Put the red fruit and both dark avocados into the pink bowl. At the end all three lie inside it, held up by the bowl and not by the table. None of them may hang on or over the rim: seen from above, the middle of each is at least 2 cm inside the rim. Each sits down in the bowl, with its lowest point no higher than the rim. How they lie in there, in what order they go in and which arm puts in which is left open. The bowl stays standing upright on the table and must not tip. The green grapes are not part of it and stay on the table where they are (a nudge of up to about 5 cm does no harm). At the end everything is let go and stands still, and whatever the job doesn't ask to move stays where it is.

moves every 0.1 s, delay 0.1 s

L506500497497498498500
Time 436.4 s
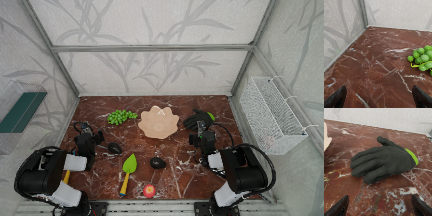C550 R554702378500545590599487506094 L397695374466533588594505535094

L512500494494495495500
L520498489490491492500
L523493487489487490500
L522495484486483488500
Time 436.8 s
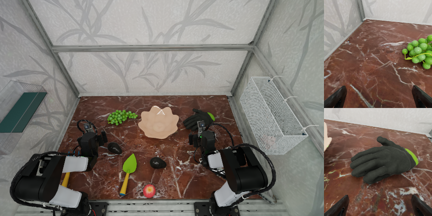C550 R554702378500545590599487506094 L405695373467542585594501535094

L519502478482481488500
L516508473479480489500
L516508470479479489500
L516506469479479490500
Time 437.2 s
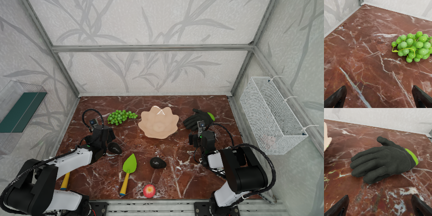C550 R554702378500545590599487506094 L417693369466561571587493548094

L516507468479479491500
L516509467478480491500
L516509465477480492500
L515507467479482492500
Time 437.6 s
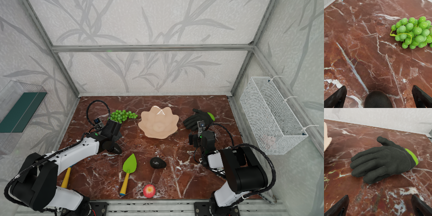C550 R554702378500545590599487506094 L426694364464576554578493562094

L515506469481484492500
L511506471482487494500
L505504476486490497500
L504503480488492498500
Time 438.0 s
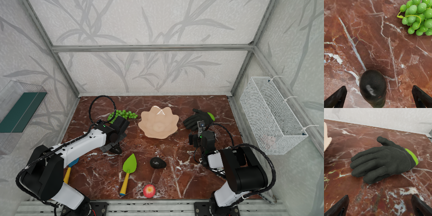C550 R554702378500545590599487506094 L431695359466585540570495571094

L504502482490493498500
L506500485490494498500
L506500486491495498500
L505500486491495499500
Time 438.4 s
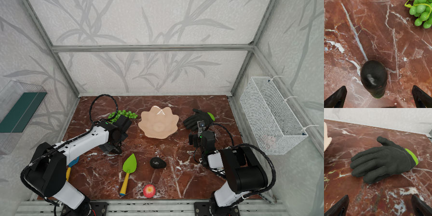C550 R554702378500545590599487506094 L434695357468588534567496574094

L505500486491496499500
L504500486491496500500
L502500488493497501500
L499500489494498502500
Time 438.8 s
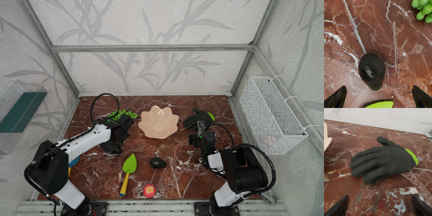C550 R554702378500545590599487506094 L437695355470591529564496577094

L497500491495498502500
L496499492495499502500
L496499493496499503500
L496499493496499503500
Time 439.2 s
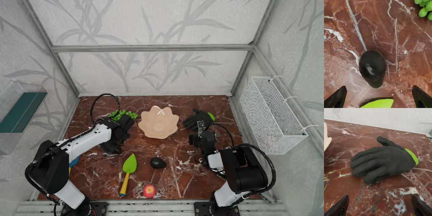C550 R554702378500545590599487506094 L437695355470591528564497577094

L496499494496499503500
L497499495497500502500
L498499497
hold
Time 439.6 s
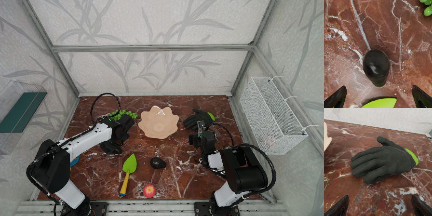C550 R554702378500545590599487506094 L436695353468592525563501578094

hold
hold
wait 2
L497513502502498500500
L494525502502496499500
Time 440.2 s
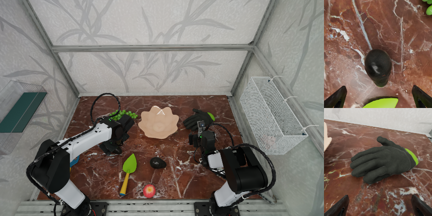C550 R554702378500545590599487506094 L436696353469592525563500578094

L493527501502496499500
L490530502501496500500
L490527506502496499500
L490526507502496499500
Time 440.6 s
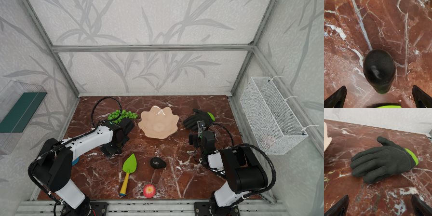C550 R554702378500545590599487506094 L434703354468592525561499579094

L491524506502496499500
L492521504501497499500
L493518503
L493517502
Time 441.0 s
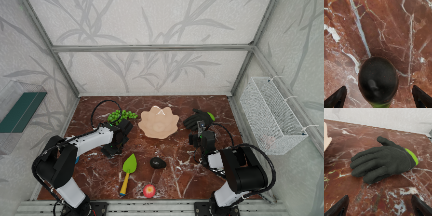C550 R554702378500545589599487506094 L433708355468591525559498581094

L493516501500498500500
L492516499
L492516499
L493514498
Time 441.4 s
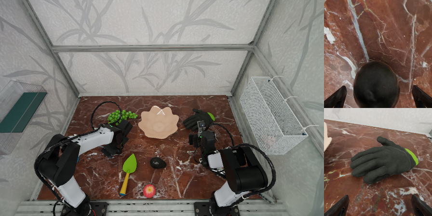C550 R554702378500545589599487506094 L432711356468591525557497582094

L494511498
L494509497
L494508496
L494508496
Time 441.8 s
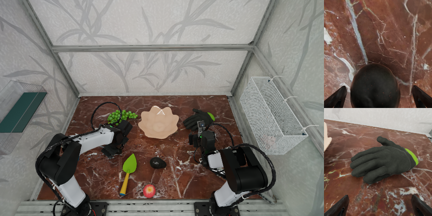C550 R554702378500545589599487506094 L432711357469591526557496582094

L494508495
L495507496
L497504498
L499502500
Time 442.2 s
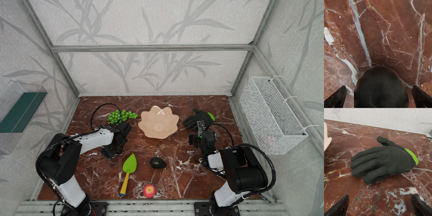C550 R554702378500545589599487506094 L431713355468591524557498582094

hold
hold
hold
hold
L500500499500499500460
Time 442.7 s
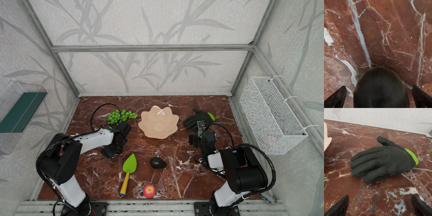C550 R554702378500545589599487506094 L431713356468591525557498582094

L500500499500500500460
L500500499500500500463
L500500499500500500480
L500500499500500500481
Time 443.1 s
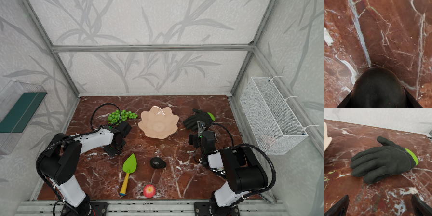C550 R554702378500545589599487506094 L431713356468591525557498582057

L500500499500500500482
L500500499500500500482
L501486500501501497490
L502472501502503495490
L515452508504505491490
L527436516507507489490
L538440523507508488490
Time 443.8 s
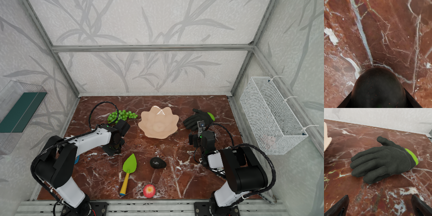C550 R554702378500545589599487506094 L432705357473593526559494581056

L541453522506508489490
L541466517504508491490
L531478512502506493490
L533483515502505493490
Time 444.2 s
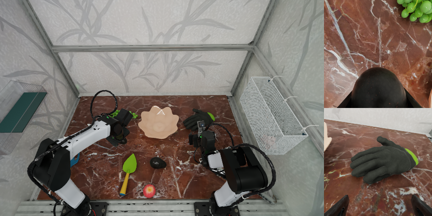C550 R554702378500545589599487506094 L444693363484593534563483576056

L536484518502505493490
L544481523504506491490
L537482520505505492490
L537482519505505491490
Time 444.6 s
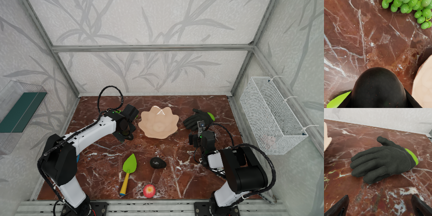C550 R554702378500545589599487506094 L453691368491593535566480572056

L539481521505504491490
L546478526506505490490
L539480520505504491490
L538483519505504491490
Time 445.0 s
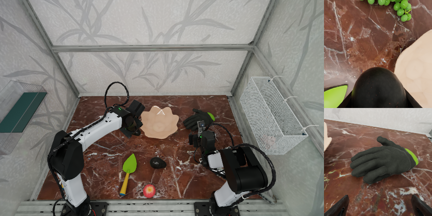C550 R554702378500545589599487506094 L464688374499592538568473568056

L540485521505504490490
L547485526505505489490
L540486521505504490490
L540491521506504490490
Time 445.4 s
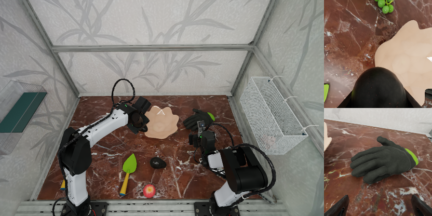C550 R554702378500545589599487506094 L474688380505592539569469565056

L541496523506505489490
L548500529508506488490
L541497525507505489490
L539501524508505488490
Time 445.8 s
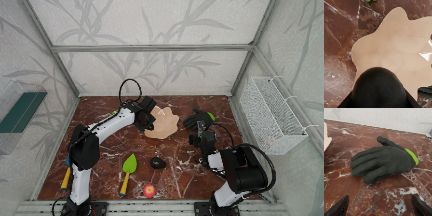C550 R554702378500545589599487506094 L482693384510592539570465563056

L539503525509506487490
L541507528510506486490
L537507524509506488490
L533507521508506489490
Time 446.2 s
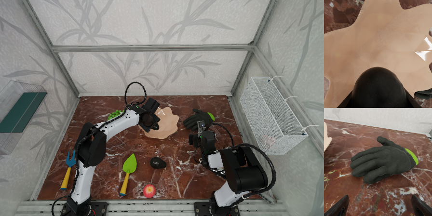C550 R554702378500545589599487506094 L488700389518589541569459560056

L530503518508506490490
L528503516508506490490
L525503514507505491490
L522503512507505492490
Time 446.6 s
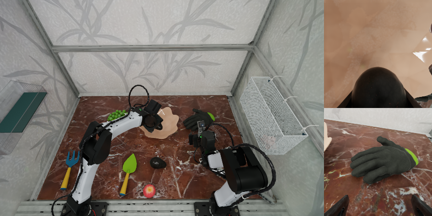C550 R554702378500545589599487506094 L493704392524587543568453557056

L521500512506504493490
L519498511506504494490
L519497511506504494490
L519496511506504494490
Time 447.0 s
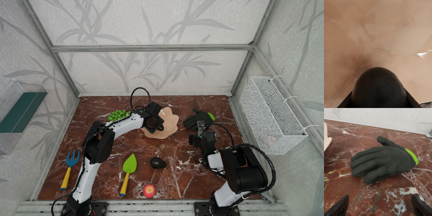C550 R554702378500545589599487506094 L495708393526586543568452555056

L519495511506504493490
L517494510506504494490
L516492509506503495490
L514491508505503495490
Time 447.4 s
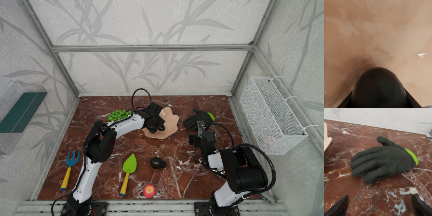C550 R554702378500545589599487506094 L496709394528585544567450554056

L513491507505503496490
L512491506505503496490
L512491506505502496490
L511492505504502496490
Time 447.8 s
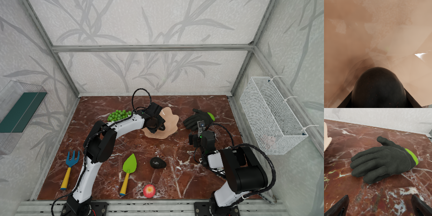C550 R554702378500545589599487506094 L497709395530584546567448552056

L509494503503502497490
L505496502
L502497502
hold
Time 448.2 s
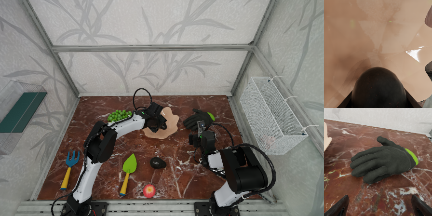C550 R554702378500545589599487506094 L499707396533582547567445550056

hold
hold
L499499501500499500517
L499499501500499500517
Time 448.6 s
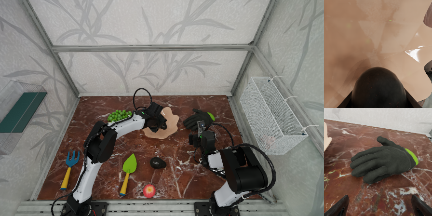C550 R554702378500545589599487506094 L499707396533582547567444550065

L500499500500499500514
L499499500
L499499501
L499499500
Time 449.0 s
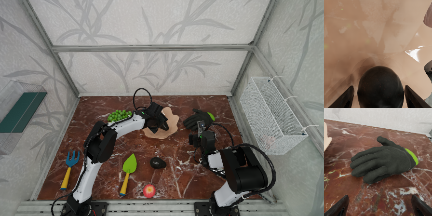C550 R554702378500545589599487506094 L499707396533582547567444549072

L499496496501504501500
L498492492502509503500
L497487485503516505500
L495481478505522506500
L495472475506526506500
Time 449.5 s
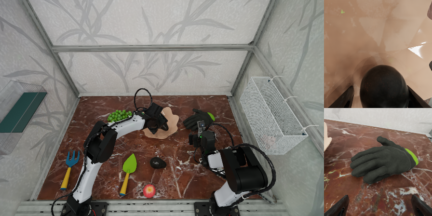C550 R554702378500545589599487506094 L499708393534583544574447542072

L495466473507529506500
L496465474507530505500
L494467472507530506500
L493470471507530507500
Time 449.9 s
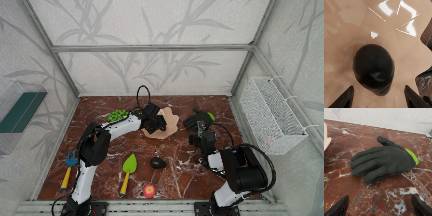C550 R554702378500545589599487506094 L499701387541582540585450517072

L493471470507530507500
L493472469506530507500
L492473468506530507500
L492474467506530507500
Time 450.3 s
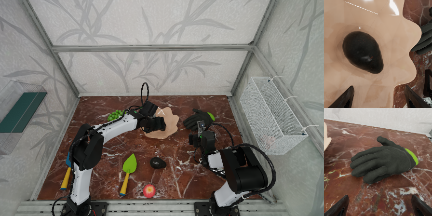C550 R554702378500545589599487506094 L498695380545583533589455491072

L491476466506530507500
L491477465506531507500
L490478464505531507500
L490479463505531507500
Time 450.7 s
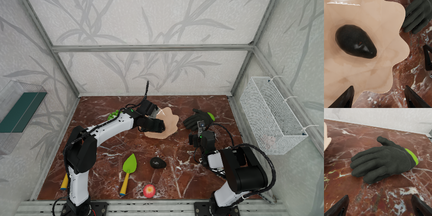C550 R554702378500545589599487506094 L495690372547585524585464461072

L490479462505530507500
L491479461506531506500
L492478460506531506500
L491480460505531506500
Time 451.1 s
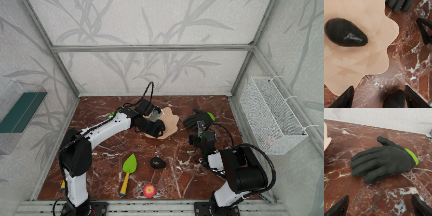C550 R554702378500545589599487506094 L494686365546587517575472440072

L491483459505531506500
L490485459505530506500
L490486459505530506500
L489488459505530506500
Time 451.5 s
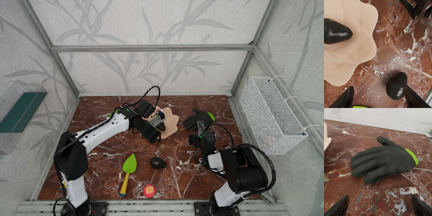C550 R554702378500545589599487506094 L492683355544589509554482418072

L488491459504530507500
L487497459504530507500
L486500459504530507500
L486506462504530507500
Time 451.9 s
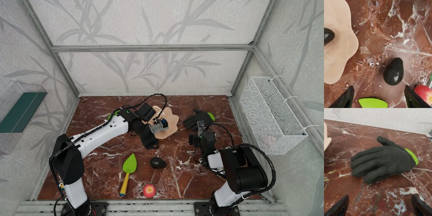C550 R554702378500545589599487506094 L491683346540592502533488407072

L487509466505529507500
L488513474505527507500
L488513480505524506500
L489511485505521505500
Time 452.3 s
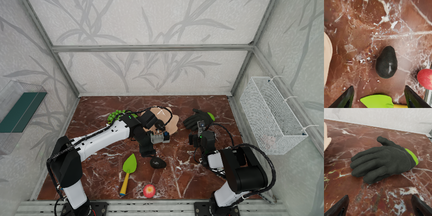C550 R554702378500545589599487506094 L490688339534594497508493401072

L490507489503515504500
L493507491503513504500
L494507493502511503500
L494510493502511504500
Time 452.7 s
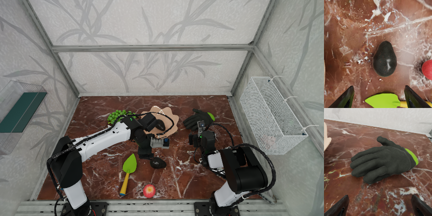C550 R554702378500545589599487506094 L489689338531595496494498400072

L493512493501510504500
L493514493500510505500
L493516493500510505500
L494514493499508505500
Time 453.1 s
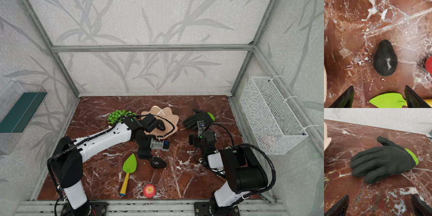C550 R554702378500545589599487506094 L488692338529596496486500401072

L494511493499505504500
L494508493498503503500
L494506494498502503500
L493507493498502503500
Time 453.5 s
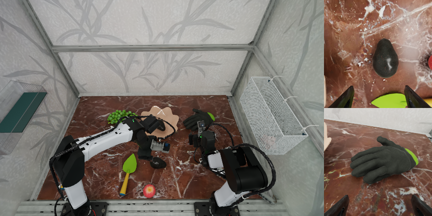C550 R554702378500545589599487506094 L489692338529596496483501401072

L493507493498501503500
L494506493498501503500
L496502495
L498500497
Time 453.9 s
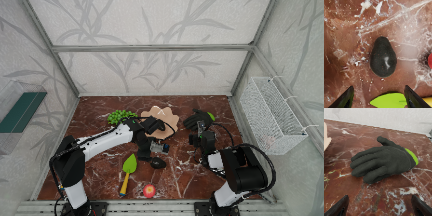C550 R554702378500545589599487506094 L488694336527596495482500402072

L498500498
L498500499
hold
hold
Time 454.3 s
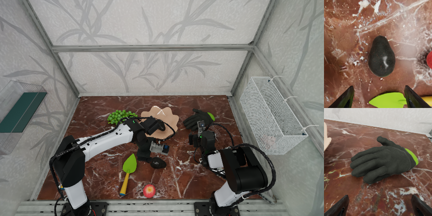C550 R554702378500545589599487506094 L487694336526596494482499402072

hold
hold
L503508499500500499521
L506517498500500499521
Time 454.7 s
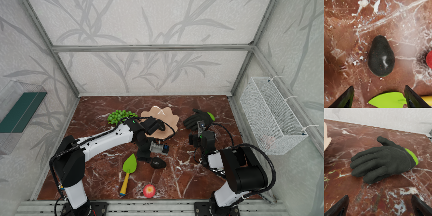C550 R554702378500545589599487506094 L487695335526596494482498402087

L510528497500500499511
L514531498
L515530500
L513519503501498498500
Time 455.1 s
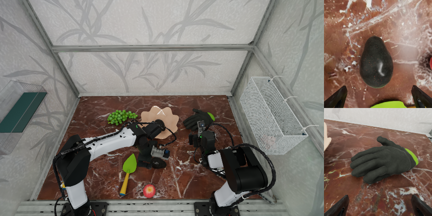C550 R554702378500545589599487506094 L488704333524597491479496402092

L512513504502497497500
L511512504502497497500
L510513502501498498500
L508514502
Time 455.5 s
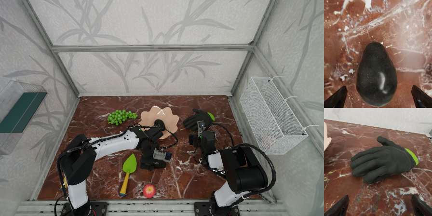C550 R554702378500545589599487506094 L491708333525597492480498402092

L508513502
L507511502501498498500
L507510502501498498500
L507510501
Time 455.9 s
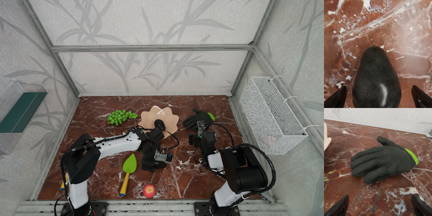C550 R554702378500545589599487506094 L492711333525596493479498402092

L506509502
L505507502
L504504502
L503503502
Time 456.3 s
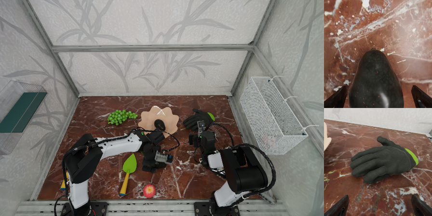C550 R554702378500545589599487506094 L492712333526596493480498402092

L503503502
L502502501
L502502501
hold
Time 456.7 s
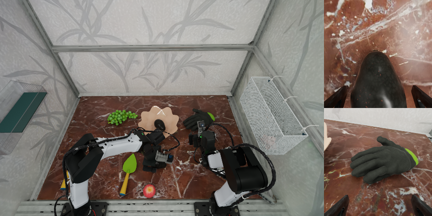C550 R554702378500545589599487506094 L493713333527596494481499402092

hold
hold
hold
hold
L500499500500500500460
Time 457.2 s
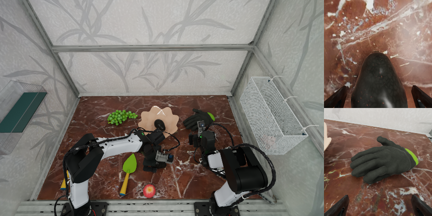C550 R554702378500545589599487506094 L493713333527596494481499402083

L500499500500500501460
L500499500500500501464
L500499500500500500478
L500499499500500500479
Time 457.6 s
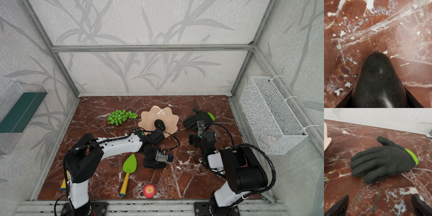C550 R554702378500545589599487506094 L493713333527596494481499402059

L500499500500500500480
L500499500500500500480
L499485501499499496490
L499471502499498491490
L494452512497497483490
L490435522497497476490
L486438531497497474490
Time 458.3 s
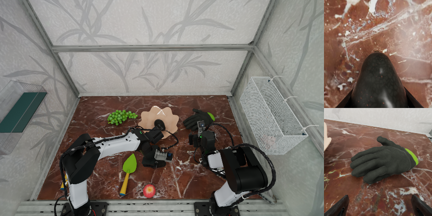C550 R554702378500545589599487506094 L491706336535594493486498401059

L486449531498500475490
L490459529498503476490
L498466519499504481490
L498466523501504480490
